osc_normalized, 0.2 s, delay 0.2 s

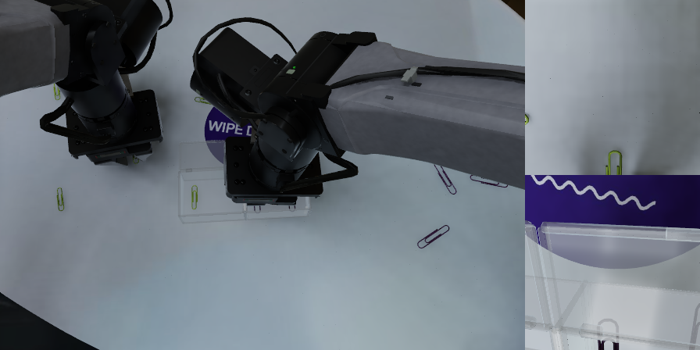R 237 12 30, -1 19 -98, 2 -98 -19, 9. L 304 175 14, -3 2 -100, 19 -98 -2, 21. Camera 55 18 567, 36 -2 -93, -4 -100 0

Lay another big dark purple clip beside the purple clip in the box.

[-0.004, 0.002, 0.006, 0.003, 0.001, -0.002, 0.92, 0.002, 0.002, 0.002, 0.000, 0.000, 0.000, 0.53]
